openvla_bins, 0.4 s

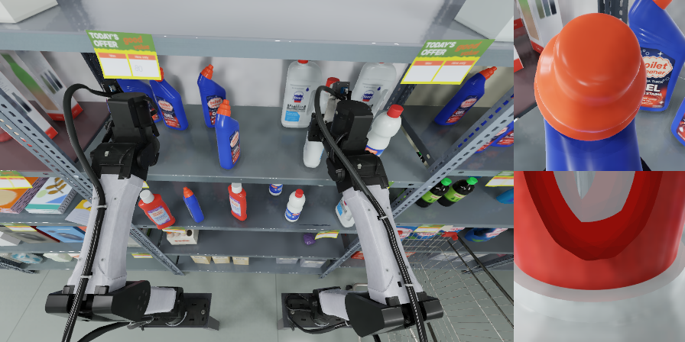R 183 -154 584, 3 -63 77, 100 4 0, 45. L -348 -131 560, -61 -42 67, 78 -45 43, 40. Camera 898, 2 -63 -78

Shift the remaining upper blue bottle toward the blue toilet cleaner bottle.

141 137 134 128 126 127 0 150 129 142 127 152 156 0
